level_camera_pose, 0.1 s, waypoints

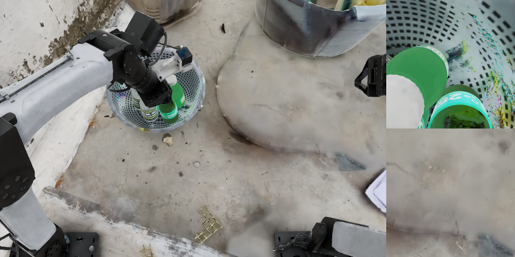R 347 438 295, -1 90 44, 100 1 0, 61. L -67 615 375, 33 92 20, 50 0 -87, 36. Camera 742, 1 91 41, 100 -1 0
R587609324499590544600501500061 L483654344533592520550500413036

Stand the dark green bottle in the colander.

R587610324500590544600501500061 L483653343534592518550499413038
